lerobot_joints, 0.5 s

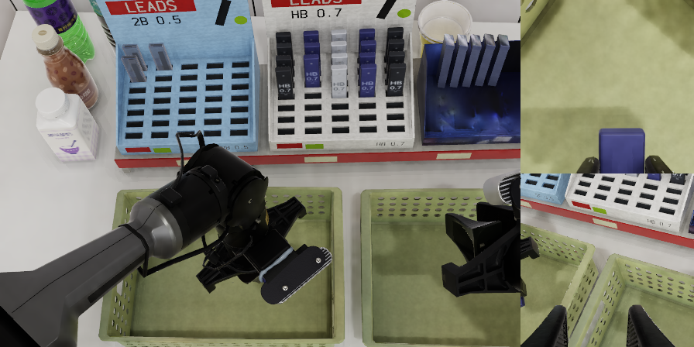R joints 42 61 -63 -7 45 22, 252 -108 288, 61 47 -64, 45 -87 -20, 25. L joints -38 100 -71 -3 63 102, 270 105 68, -3 -7 -100, -70 71 -3, 19. Camera -3 -3 879, 44 14 -89, 10 -99 -10
{"right_j1.pos": 41.7, "right_j2.pos": 60.6, "right_j3.pos": -62.8, "right_j4.pos": -7.4, "right_j5.pos": 45.4, "right_j6.pos": 22.4, "right_grip.pos": 25, "left_j1.pos": -37.8, "left_j2.pos": 99.9, "left_j3.pos": -71.0, "left_j4.pos": -2.6, "left_j5.pos": 62.8, "left_j6.pos": 101.5, "left_grip.pos": 19}

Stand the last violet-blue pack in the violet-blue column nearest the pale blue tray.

{"right_j1.pos": 46.2, "right_j2.pos": 70.4, "right_j3.pos": -71.3, "right_j4.pos": -13.1, "right_j5.pos": 50.2, "right_j6.pos": 40.0, "right_grip.pos": 25, "left_j1.pos": -45.0, "left_j2.pos": 95.4, "left_j3.pos": -67.2, "left_j4.pos": 18.3, "left_j5.pos": 62.4, "left_j6.pos": 100.7, "left_grip.pos": 13}
